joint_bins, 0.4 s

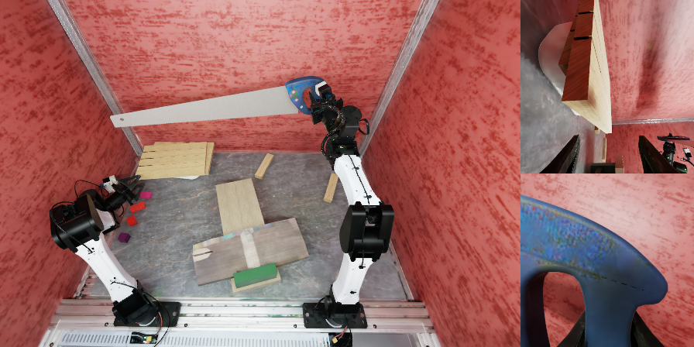R joints 0 109 101 25 -21 -17, 574 -244 466, 90 35 27, 23 -89 39, 28. L joints 36 127 58 65 66 -82, 464 450 116, 86 -51 -3, -2 -9 100, 51. Camera -124 -61 885, 64 0 -77, 1 -100 0

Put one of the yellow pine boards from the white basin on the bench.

128 128 128 128 128 128 1 128 128 129 127 128 128 147
